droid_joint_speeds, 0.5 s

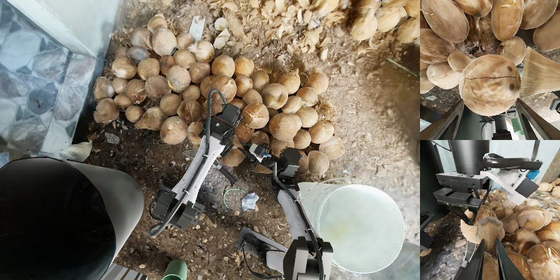R joints 21 110 58 23 -62 -26, 358 89 273, 7 97 -22, 100 -7 1, 17. L joints -3 105 92 -80 2 11, 326 189 268, -6 -3 -100, -24 -97 4, 82. Camera 257 184 1045, 9 4 -100, 44 -90 0

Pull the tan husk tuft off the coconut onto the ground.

[0.87, -0.43, -1.11, 1.28, 1.81, 0.86, 0.39, 0.03, 0.10, 0.12, -0.08, 0.00, -1.74, 0.28]
